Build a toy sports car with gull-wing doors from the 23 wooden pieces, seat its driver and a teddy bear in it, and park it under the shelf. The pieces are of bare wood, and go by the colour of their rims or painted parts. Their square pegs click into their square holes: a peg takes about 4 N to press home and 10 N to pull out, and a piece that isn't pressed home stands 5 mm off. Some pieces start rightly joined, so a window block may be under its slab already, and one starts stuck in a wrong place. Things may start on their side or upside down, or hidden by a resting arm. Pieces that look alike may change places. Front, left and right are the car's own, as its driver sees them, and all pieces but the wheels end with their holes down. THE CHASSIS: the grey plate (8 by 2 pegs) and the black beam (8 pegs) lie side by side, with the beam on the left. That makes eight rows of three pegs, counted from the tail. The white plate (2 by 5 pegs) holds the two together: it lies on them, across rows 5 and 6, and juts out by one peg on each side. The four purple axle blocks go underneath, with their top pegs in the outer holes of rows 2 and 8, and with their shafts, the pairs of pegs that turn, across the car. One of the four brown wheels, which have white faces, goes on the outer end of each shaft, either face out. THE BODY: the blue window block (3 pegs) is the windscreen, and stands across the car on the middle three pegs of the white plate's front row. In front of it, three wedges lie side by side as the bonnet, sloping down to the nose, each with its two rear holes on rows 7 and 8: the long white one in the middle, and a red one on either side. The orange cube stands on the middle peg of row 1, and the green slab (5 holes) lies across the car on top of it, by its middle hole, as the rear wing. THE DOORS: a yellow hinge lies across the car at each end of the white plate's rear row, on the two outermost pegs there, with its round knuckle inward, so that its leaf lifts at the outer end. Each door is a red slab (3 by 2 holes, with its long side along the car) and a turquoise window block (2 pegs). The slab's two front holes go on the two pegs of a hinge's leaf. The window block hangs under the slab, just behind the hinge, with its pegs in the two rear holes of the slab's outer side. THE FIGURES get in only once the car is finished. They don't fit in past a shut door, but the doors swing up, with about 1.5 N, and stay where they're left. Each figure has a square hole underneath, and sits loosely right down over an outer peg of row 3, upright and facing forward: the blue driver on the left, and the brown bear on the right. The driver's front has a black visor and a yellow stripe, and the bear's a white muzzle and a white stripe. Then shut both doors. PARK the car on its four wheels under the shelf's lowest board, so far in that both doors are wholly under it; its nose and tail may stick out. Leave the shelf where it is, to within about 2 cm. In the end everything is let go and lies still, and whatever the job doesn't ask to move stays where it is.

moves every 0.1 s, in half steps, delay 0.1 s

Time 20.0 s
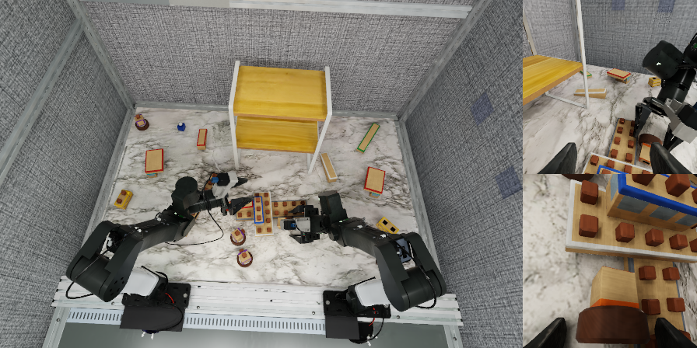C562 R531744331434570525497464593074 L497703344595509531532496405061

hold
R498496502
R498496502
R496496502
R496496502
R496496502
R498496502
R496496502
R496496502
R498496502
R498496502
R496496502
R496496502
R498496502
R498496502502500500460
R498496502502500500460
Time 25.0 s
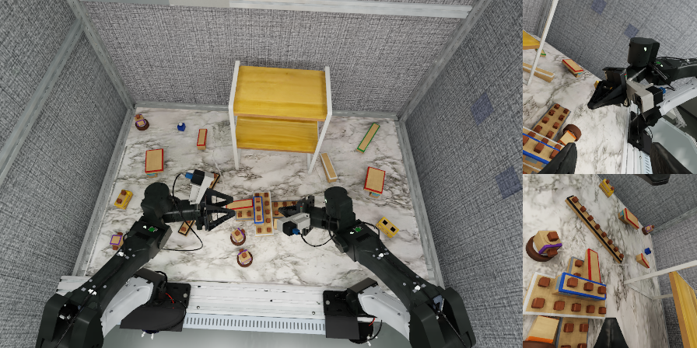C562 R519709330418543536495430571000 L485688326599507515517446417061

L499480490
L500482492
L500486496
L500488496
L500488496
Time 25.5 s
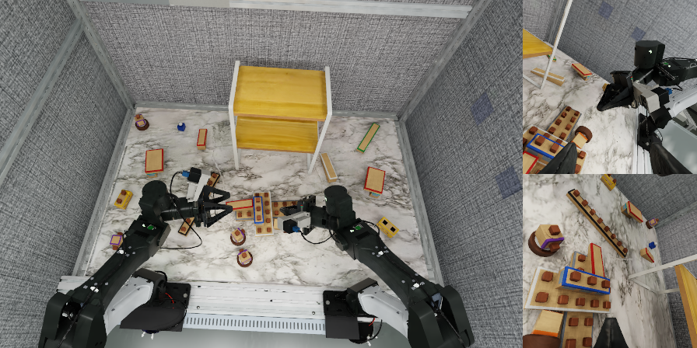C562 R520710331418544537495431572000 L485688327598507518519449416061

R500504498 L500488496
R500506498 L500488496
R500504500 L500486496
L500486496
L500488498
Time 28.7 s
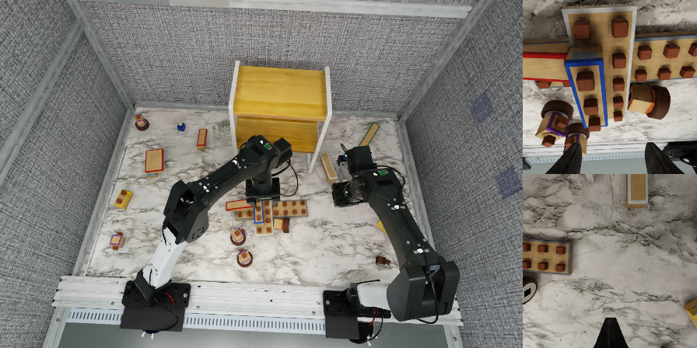C562 R567712341495596526599501515000 L509721338508597476600493504053

R512494497496502496500 L467506488493496516500
R512494497 L469506490495496514500
R512494497 L469506488495496514500
R512494499 L469506488495496514500
R510494497 L469506490495496514500
R508494500 L471504490495496514500
R506496498 L471502490495496514500
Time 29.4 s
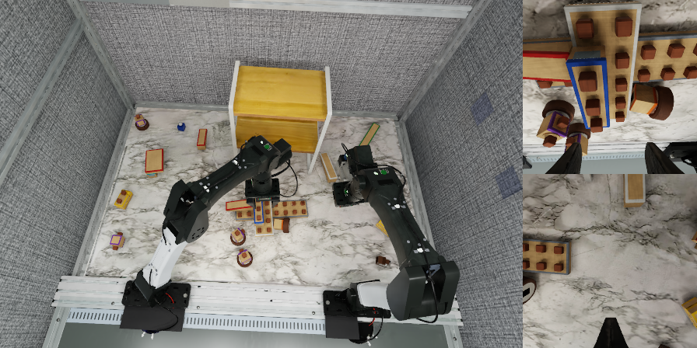C562 R568712341496597526599501514000 L508722337507597476600494504053

R506496498 L471502490495496514500
R506496498 L471502490495496514500
R506496498 L471502490495496514500
R506496498 L471502492495496514500
R506496500 L475502491495496512500
R506498500 L482502493496498508500
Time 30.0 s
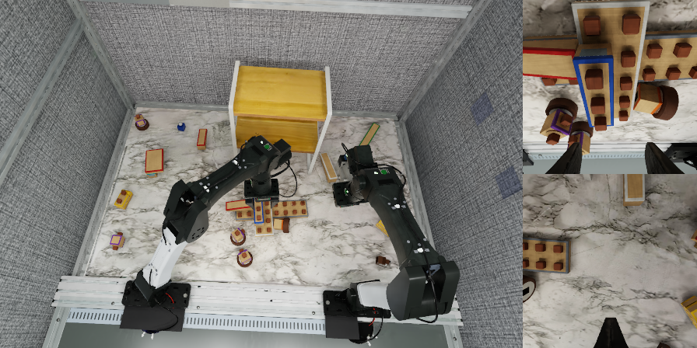C562 R568712341496597525599500514000 L507722337505597475600496505053

R504500500 L486502495498498506500
L486504497498498506500
L486504497498498506500
L488502497498498506500
L488502497498498506500
L488502497
L488502495
L488502495
L488502495
L488502495
L488502495
L490502495
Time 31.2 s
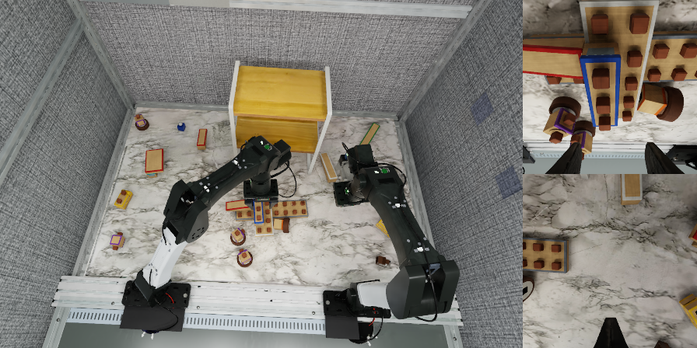C562 R569712341497597524599500513000 L506722337503597475600498506053

L492500496
L494498498
L496498500
L496496498
L496510498
L496522498
L498538500
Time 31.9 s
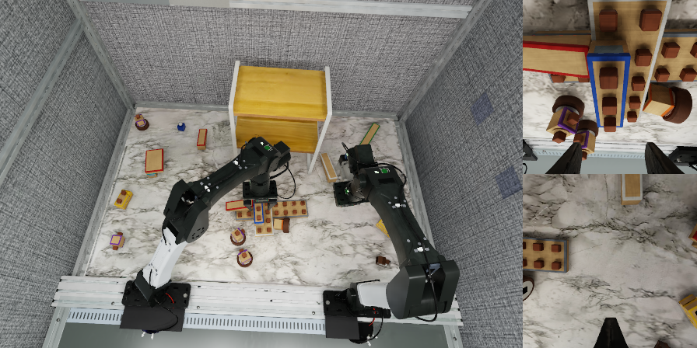C562 R569712341497597524599500514000 L504724336500596473600501506053

L504542504504498494500
L508542508506498492500
L514536507507498490500
L519524511509498489500
L519514511509500489500
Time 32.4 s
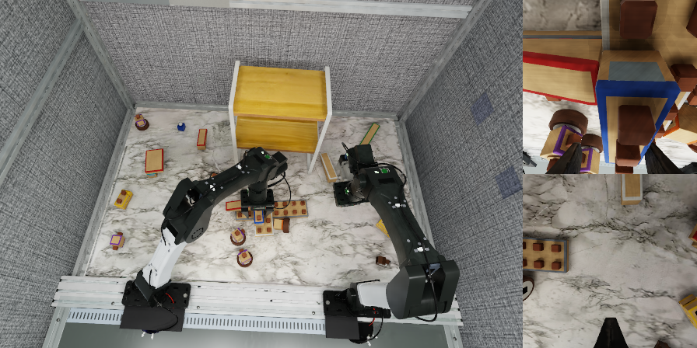C562 R569712341497597524599500514000 L502734334498596470600505506053

L517502511507500490500
L515494511508500492500
L512490507506500492500
L510490505506500494500
L508488506506500494500
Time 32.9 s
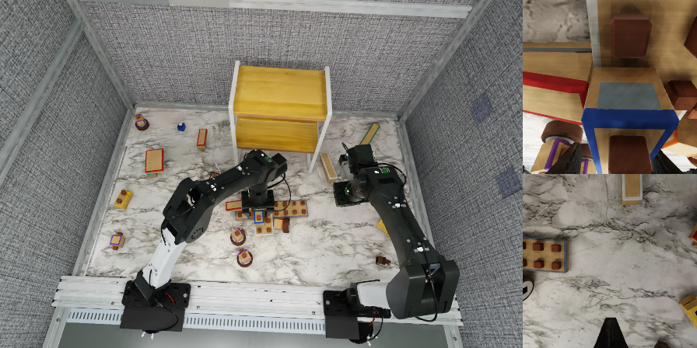C562 R569712341497597524599500514000 L503737334499596472600503507053

L508490506504500494500
L508490506504500494500
L508490504504500494500
L508490504504500494500
L508490504504500494500
L508488504504500494500
L508488504504500494500
L506490504
L506494502
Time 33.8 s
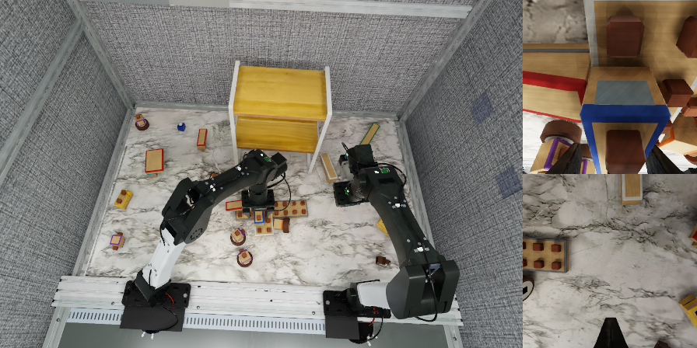C562 R569712341497597524599500514000 L503736335501596473600501507053

L506496502
L506494502
L506494502
L506494502
L506494502
L506494502
L506494502
L506494502
L504494502
L504494502
L502496502
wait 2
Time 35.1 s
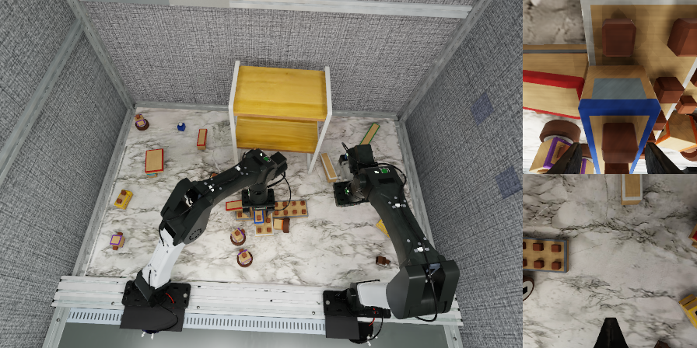C562 R569712341497597524599500514000 L504735335502597474600500507053

L502500500500500500460
L502500500500500500460
L502500500500500500465
L500500500500500500469
L500500500500500500469
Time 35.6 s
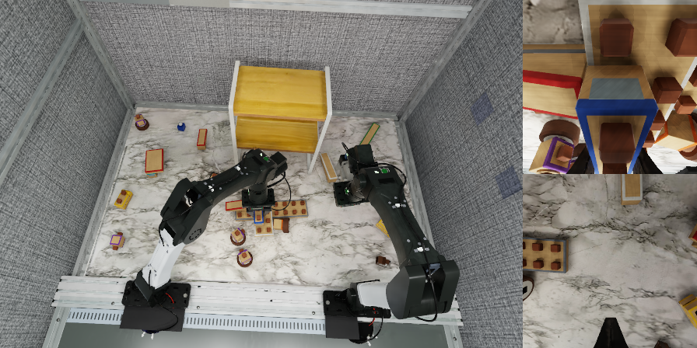C562 R569712341497597524599500514000 L504735335502597474600500507031

L500500500500500500469
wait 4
L500480502502500498490
L500458504504500494490
L490432505504500494490
L478406505504500494490
L453386515506498494490
L425380522508494494490
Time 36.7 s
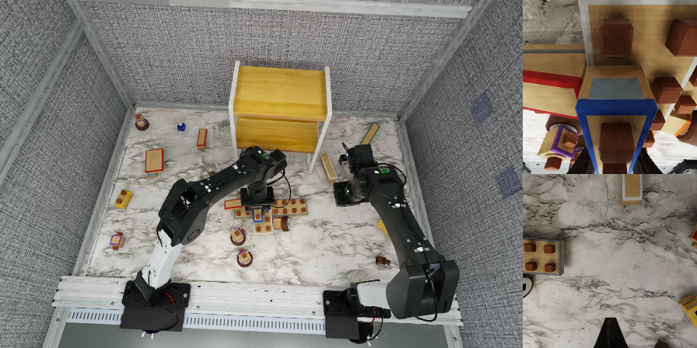C562 R569712341497597524599500514000 L503729335503597475600499508031

L397388522508492494490
L385400516508492496490
L380418505508492496490
L378432495506492498490
L375448491504484500490
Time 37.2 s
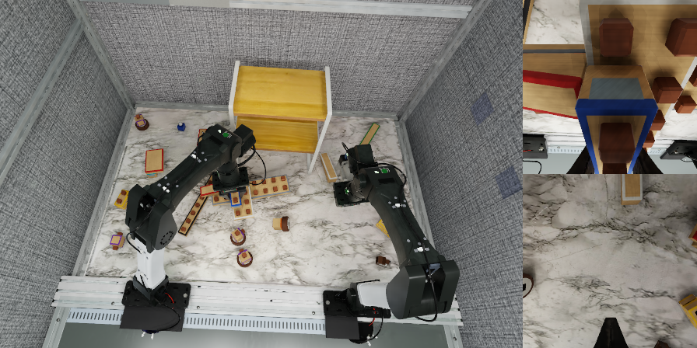C562 R569712341497597524599500514000 L483710340511598482598492518031

L375456491506476500490
L380480497502456500490
L388498500500438500490
L412520509494426498490
L433534520492418496490
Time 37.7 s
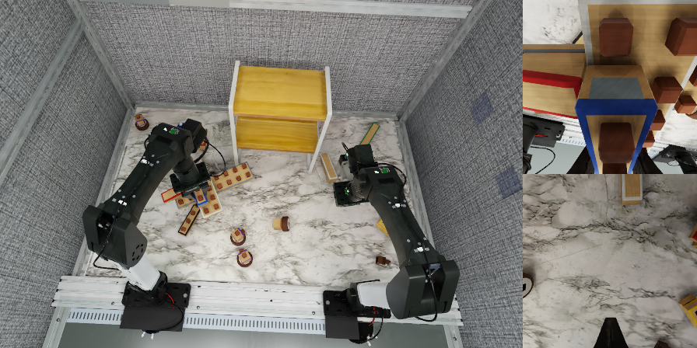C562 R569712341497597524599500514000 L458704339515598486589493545031

L449546527492416496490
L458550530492412494490
L463556526494420494490
L467562524494426494490
L481562519498452494490
